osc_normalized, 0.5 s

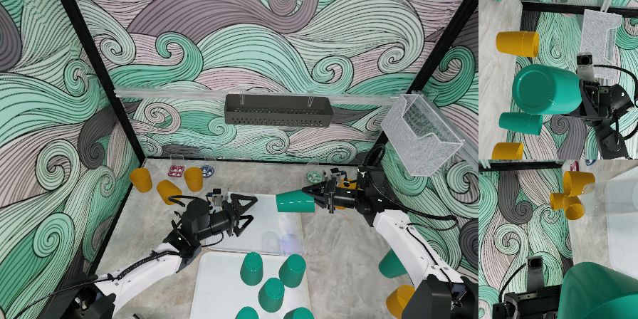R 388 -159 262, 35 89 -28, -10 -26 -96, 8. L 323 13 245, 49 -86 -11, 9 -7 99, 92. Camera -46 39 852, 69 3 -72, 5 -100 1

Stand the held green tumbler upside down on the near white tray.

[-0.075, 0.087, 0.058, 0.127, 0.003, -0.022, 1.00, -0.001, -0.005, 0.000, -0.001, 0.002, 0.003, -1.00]
